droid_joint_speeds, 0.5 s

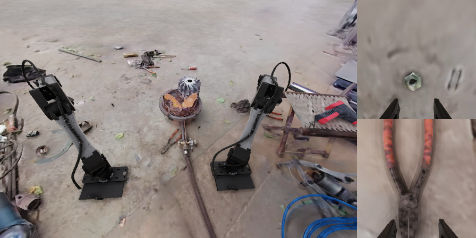R joints -34 145 127 -70 22 73, 381 -641 33, -16 -34 -93, -95 31 5, 51. L joints 37 139 123 -63 -7 -32, 400 638 50, 7 22 -97, 94 -35 -1, 42. Camera -256 0 715, 65 -7 -76, -7 -100 3

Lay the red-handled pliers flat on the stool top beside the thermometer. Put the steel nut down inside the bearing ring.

[-0.02, 0.01, -0.15, 0.17, 0.00, -0.03, 0.46, 0.02, 0.06, -0.04, 0.11, 0.01, 0.02, 0.55]
